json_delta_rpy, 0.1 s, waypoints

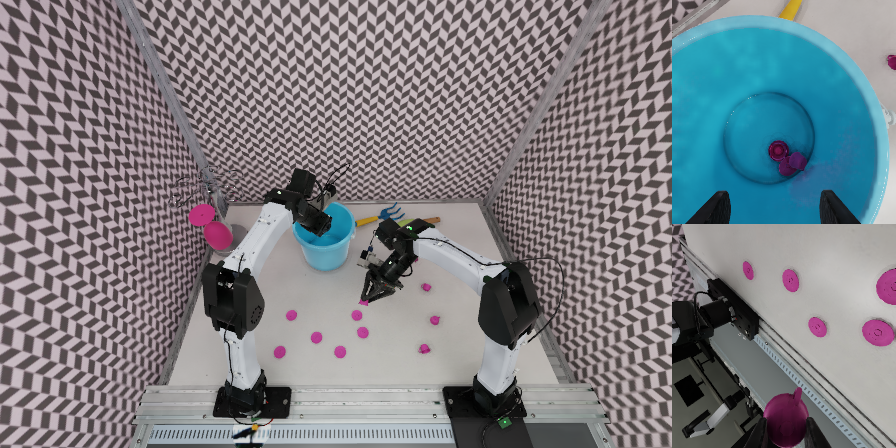R 226 -6 171, -43 61 -67, 15 -68 -72, 22. L 453 126 221, 42 -33 -85, -64 -77 -2, 51. Camera -102 65 887, 64 2 -77, 0 -100 -2

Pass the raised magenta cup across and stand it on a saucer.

{"right": {"position": {"x": -17.9, "y": 16.8, "z": 22.0}, "rotation": {"roll": -1.7, "pitch": 14.8, "yaw": -5.1}, "grip": 0.17}, "left": {"position": {"x": -50.8, "y": 6.6, "z": 7.1}, "rotation": {"roll": -3.1, "pitch": -7.0, "yaw": -2.1}, "grip": 0.56}}
